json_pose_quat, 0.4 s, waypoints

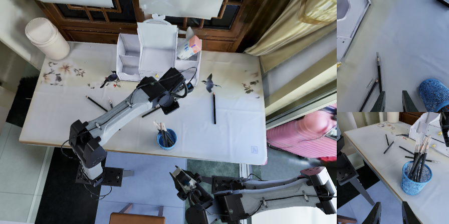R 46 -27 166, 59 69 -42, 76 -65 1, 30. L 322 6 147, 19 -23 -96, -85 -53 -4, 25. Camera 51 0 885, 30 2 -95, 8 -100 0
{"right": {"position": [0.046, -0.027, 0.166], "rotation": [0.223, -0.763, -0.354, -0.492], "gripper": 0.030}, "left": {"position": [0.322, 0.006, 0.147], "rotation": [0.055, 0.864, -0.481, 0.139], "gripper": 0.025}}

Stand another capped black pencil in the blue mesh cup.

{"left": {"position": [0.378, 0.018, 0.048], "rotation": [0.005, 0.881, -0.472, 0.002], "gripper": 0.026}}
